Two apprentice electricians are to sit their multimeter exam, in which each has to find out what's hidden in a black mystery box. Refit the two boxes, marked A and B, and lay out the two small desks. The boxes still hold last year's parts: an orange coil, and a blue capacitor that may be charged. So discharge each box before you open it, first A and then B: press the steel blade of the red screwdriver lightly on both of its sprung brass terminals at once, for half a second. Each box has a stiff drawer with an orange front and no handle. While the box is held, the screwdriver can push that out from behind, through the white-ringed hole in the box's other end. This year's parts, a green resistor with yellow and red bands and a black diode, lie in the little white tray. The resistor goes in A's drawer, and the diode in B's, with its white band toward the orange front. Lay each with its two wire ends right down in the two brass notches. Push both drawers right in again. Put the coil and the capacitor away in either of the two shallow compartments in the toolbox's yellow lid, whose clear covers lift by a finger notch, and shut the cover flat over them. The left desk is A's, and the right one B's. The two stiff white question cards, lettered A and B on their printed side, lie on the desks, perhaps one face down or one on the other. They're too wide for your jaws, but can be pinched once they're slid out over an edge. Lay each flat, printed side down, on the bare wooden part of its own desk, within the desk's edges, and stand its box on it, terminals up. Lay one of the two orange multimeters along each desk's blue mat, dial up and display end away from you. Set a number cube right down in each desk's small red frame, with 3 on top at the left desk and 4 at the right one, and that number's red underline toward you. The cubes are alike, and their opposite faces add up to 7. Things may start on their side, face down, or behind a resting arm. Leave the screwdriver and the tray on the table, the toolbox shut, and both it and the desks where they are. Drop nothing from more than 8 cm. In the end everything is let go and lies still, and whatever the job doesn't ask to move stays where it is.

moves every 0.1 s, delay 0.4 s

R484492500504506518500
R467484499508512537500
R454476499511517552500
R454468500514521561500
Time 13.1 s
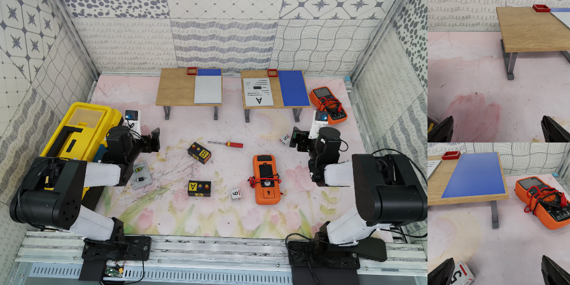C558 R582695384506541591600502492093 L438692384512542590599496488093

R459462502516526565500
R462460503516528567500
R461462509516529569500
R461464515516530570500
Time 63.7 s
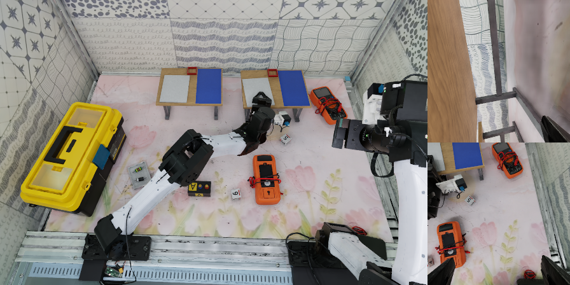C558 R587641340511582556599498483092 L543700420513521597492598480092

L507468500506501493500
L506478499505501494500
L505489499503500496500
L503497500
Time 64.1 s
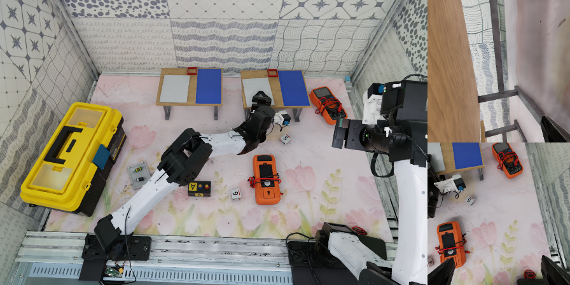C558 R587641340511582556599498483092 L542696419513521597492598480092

hold
hold
hold
L498503496
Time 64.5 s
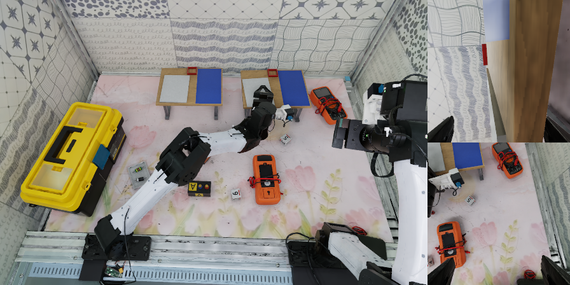C558 R587641340511582556599498483092 L544690419515517598497599484092

L497504490500498501500
L495505484499497501500
L495503480499496501500
L495496480500496500500
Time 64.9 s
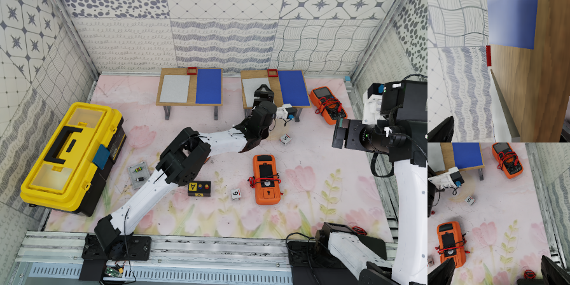C558 R587641340511582556599498483092 L544688419515515598499599485092

L493491481501495499500
L491491483501495499500
L490493483500494500500
L492496488500495500500
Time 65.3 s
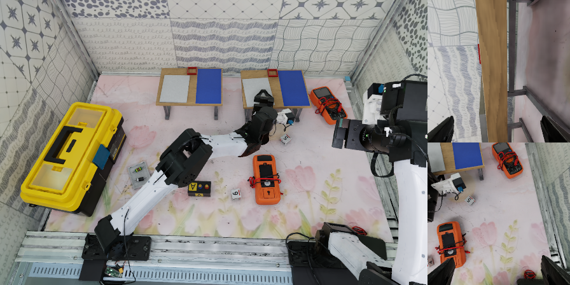C558 R587641340511582556599498483092 L544691413513517598497599483092

L493498493500496501500
L493500496
L493501498
L493506499
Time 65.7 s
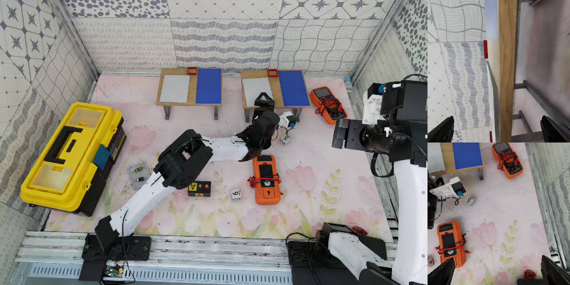C558 R587641340511582556599498483092 L543689409510516598499599484092

L494509499
L494513500
L494516501
L494521501
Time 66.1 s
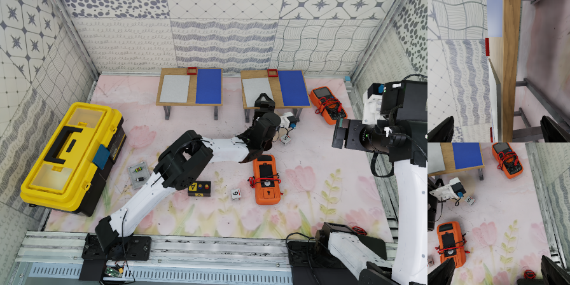C558 R587641340511582556599498483092 L543689408509515598499599485092

L494525501
L494526501498499503500
L494527501497499504500
L494529501497499505500
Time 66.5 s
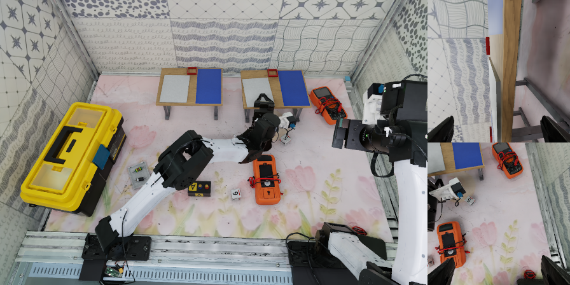C558 R587641340511582556599498483092 L543689408509514599501599486092

L494529501496499505500
L494529501496499505500
L494530501496499505500
L495529500496499505500
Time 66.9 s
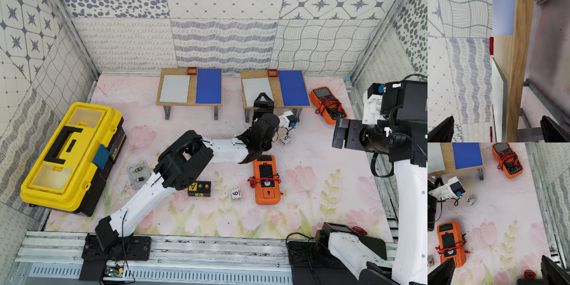C558 R587641340511582556599498483092 L543688409509513599503599487092

L496526499497500505500
L497516499498500503500
L499503500
L500495502
L500493501
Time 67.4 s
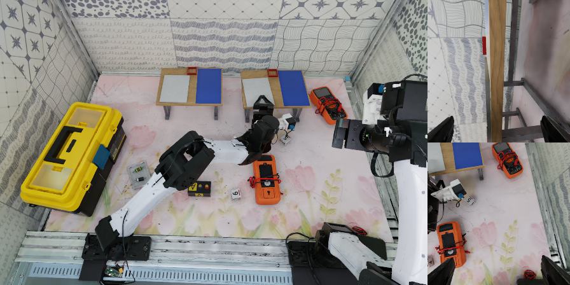C558 R587641340511582556599498483092 L542694408508516598499599484092

L501493501
L501494501
L501494501
L501494501
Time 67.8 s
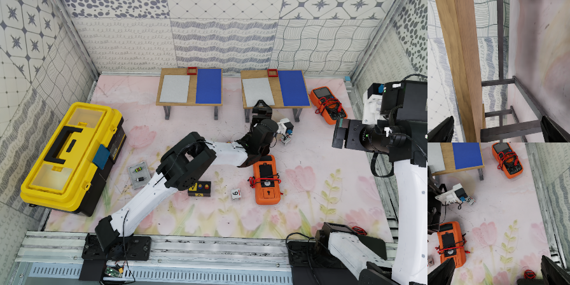C558 R587641340511582556599498483092 L542696408508517598498599483092

L501494501
L501494501
L501494501
L501494501
L501494501
L501495501
L501496500
L500497500
L500497500
L500497500
L500498500500500500460
L500498500500500500460
